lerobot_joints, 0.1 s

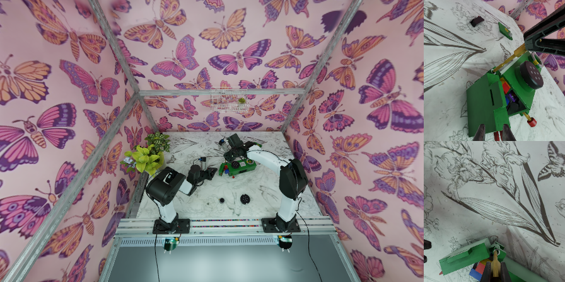R joints 35 109 87 -39 -5 -9, 381 -20 135, 35 35 -87, 71 -71 0, 10. L joints -29 102 23 59 23 -34, 316 56 83, 57 -76 -31, -47 -61 64, 17. Camera -114 77 889, 65 0 -76, -1 -100 0
{"right_j1.pos": 34.7, "right_j2.pos": 108.5, "right_j3.pos": 87.2, "right_j4.pos": -39.0, "right_j5.pos": -4.6, "right_j6.pos": -9.0, "right_grip.pos": 11, "left_j1.pos": -28.8, "left_j2.pos": 101.6, "left_j3.pos": 22.8, "left_j4.pos": 59.3, "left_j5.pos": 23.4, "left_j6.pos": -33.8, "left_grip.pos": 18}

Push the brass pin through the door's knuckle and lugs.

{"right_j1.pos": 34.6, "right_j2.pos": 108.4, "right_j3.pos": 86.3, "right_j4.pos": -38.1, "right_j5.pos": -4.7, "right_j6.pos": -8.8, "right_grip.pos": 0, "left_j1.pos": -28.8, "left_j2.pos": 101.6, "left_j3.pos": 22.8, "left_j4.pos": 59.3, "left_j5.pos": 23.4, "left_j6.pos": -33.8, "left_grip.pos": 19}
